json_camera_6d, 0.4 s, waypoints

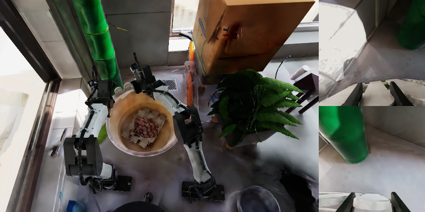R -128 -130 1029, -48 -20 86, 81 -48 34, 50. L -309 -24 952, -45 -7 89, 78 -52 36, 39. Camera 961, 1 -54 -84
{"right": {"position": [-0.128, -0.130, 1.029], "rotation": [-0.348, -0.853, -0.389, 0.808, -0.483, 0.337], "gripper": 0.050}, "left": {"position": [-0.309, -0.024, 0.952], "rotation": [-0.437, -0.853, -0.286, 0.779, -0.517, 0.355], "gripper": 0.039}}

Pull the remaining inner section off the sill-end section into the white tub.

{"right": {"position": [-0.130, -0.132, 1.030], "rotation": [-0.349, -0.846, -0.403, 0.806, -0.490, 0.332], "gripper": 0.025}, "left": {"position": [-0.309, -0.024, 0.952], "rotation": [-0.442, -0.849, -0.290, 0.772, -0.525, 0.359], "gripper": 0.025}}
